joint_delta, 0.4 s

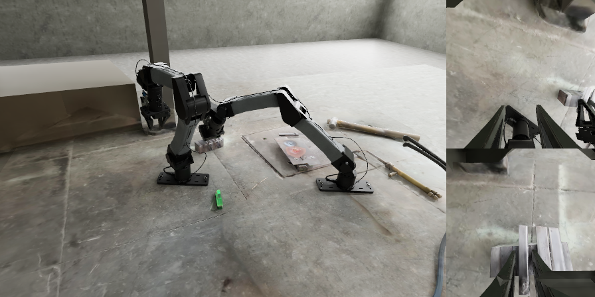R joints 73 142 123 -39 24 33, 242 243 53, 53 34 -78, 54 -84 0, 27. L joints 42 62 60 -75 0 0, 149 441 154, 17 14 -98, 66 -75 0, 49. Camera -862 96 675, 85 6 -52, 7 -100 0

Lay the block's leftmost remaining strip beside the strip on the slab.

R498494502495495496473 L500500500500500500501
